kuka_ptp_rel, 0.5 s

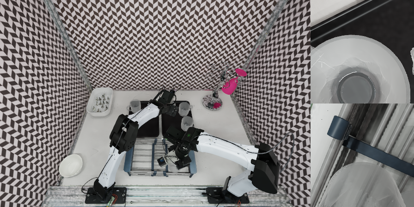R joints 57 89 68 -62 -10 -57, 134 -44 115, -10 20 -98, 91 41 -1, 65. L joints -36 132 109 -26 -5 -5, 498 -36 93, 57 -32 -76, -49 -87 0, 91. Camera -112 52 887, 63 0 -78, 0 -100 0

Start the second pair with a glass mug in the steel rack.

R: PTP_REL {A1 -1.62, A2 -0.33, A3 -4.41, A4 0.52, A5 -0.98, A6 -10.90}
R: GRIP(23.8)
L: PTP_REL {A1 -0.03, A2 5.37, A3 6.71, A4 -1.33, A5 0.01, A6 -0.05}
L: GRIP(90.9)
